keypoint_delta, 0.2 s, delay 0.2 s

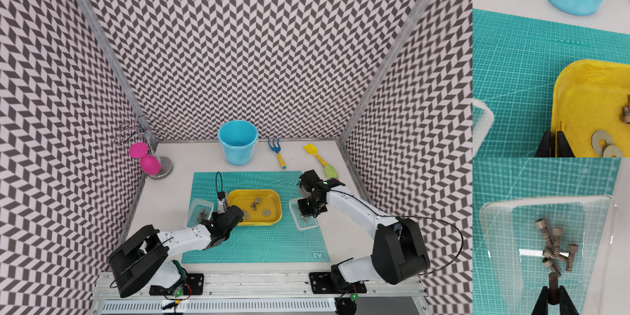R 296 814 342, 2 100 9, 99 -3 14, 12. L -53 819 366, 5 62 78, 99 -15 6, 7. Camera 882, -1 78 63, 100 2 0

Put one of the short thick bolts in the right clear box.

R502516501498497511489499510 L500500500495501499505499500
